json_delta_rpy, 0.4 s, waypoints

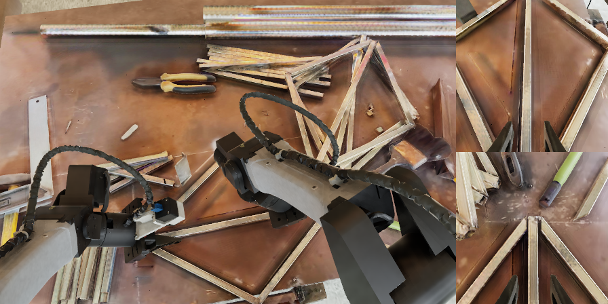R 264 -255 40, -8 -56 -82, -99 13 1, 35. L 294 -3 41, -10 -76 -64, -99 12 1, 33. Camera 91 -43 702, 44 -15 -88, -33 -95 0

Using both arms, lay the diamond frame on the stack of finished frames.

{"right": {"position": {"x": 0.0, "y": -4.3, "z": -26.1}, "rotation": {"roll": -1.5, "pitch": 0.0, "yaw": 0.1}, "grip": 0.38}, "left": {"position": {"x": 1.6, "y": -0.5, "z": -29.1}, "rotation": {"roll": 0.1, "pitch": 0.3, "yaw": 0.1}, "grip": 0.34}}
